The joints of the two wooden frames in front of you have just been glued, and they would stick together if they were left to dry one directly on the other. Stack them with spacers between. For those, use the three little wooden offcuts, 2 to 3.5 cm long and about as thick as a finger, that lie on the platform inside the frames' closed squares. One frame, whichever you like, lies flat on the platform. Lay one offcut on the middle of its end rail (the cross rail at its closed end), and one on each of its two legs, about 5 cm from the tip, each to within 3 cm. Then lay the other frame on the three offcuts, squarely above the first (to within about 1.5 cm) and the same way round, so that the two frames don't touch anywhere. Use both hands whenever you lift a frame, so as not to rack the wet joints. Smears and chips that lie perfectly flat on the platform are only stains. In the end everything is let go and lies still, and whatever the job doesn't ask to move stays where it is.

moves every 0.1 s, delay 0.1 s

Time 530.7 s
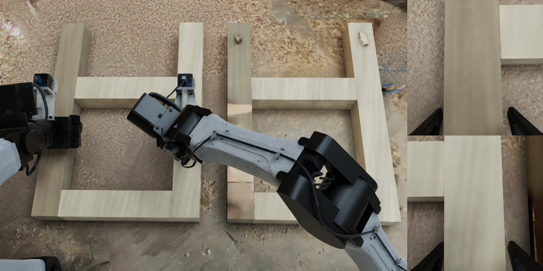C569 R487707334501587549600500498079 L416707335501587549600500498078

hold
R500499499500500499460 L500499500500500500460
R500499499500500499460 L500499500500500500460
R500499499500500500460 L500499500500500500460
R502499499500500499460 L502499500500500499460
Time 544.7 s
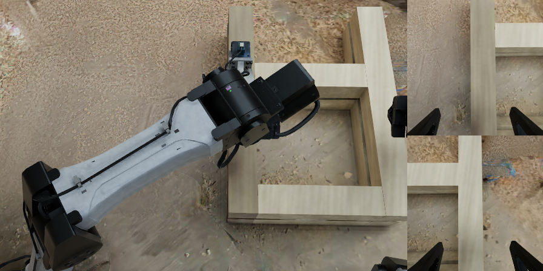C569 R587664321501588548600500498084 L509666323499589546600502498084

R499503499 L501499499
R500503499
R500502500
hold
hold
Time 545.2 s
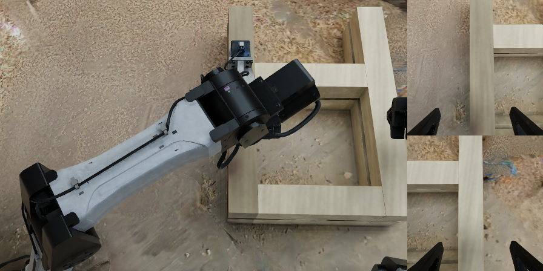C569 R587665321500588547600500498084 L509665323500588547600501498084

hold
hold
hold
hold
hold
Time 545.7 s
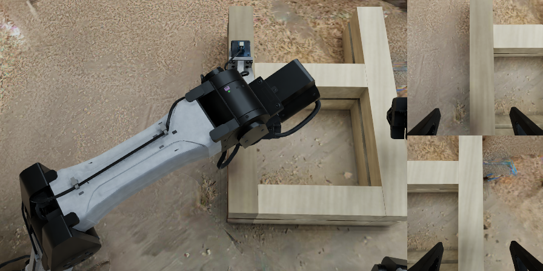C569 R587665321500588547600500498084 L509665323500588547600501498084

hold
hold
hold
hold
hold
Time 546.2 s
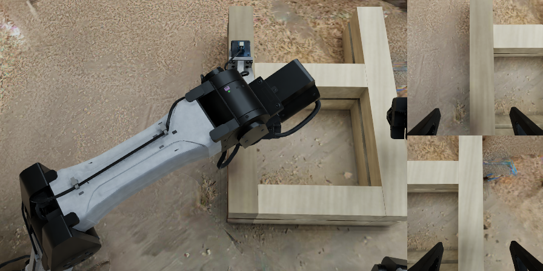C569 R587665321500588547600500498084 L509665323500588547600501498084

hold
hold
hold
hold
hold
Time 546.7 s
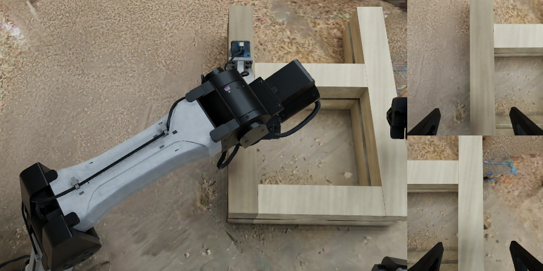C569 R587665321500588547600500498084 L509665323500588547600501498084

done
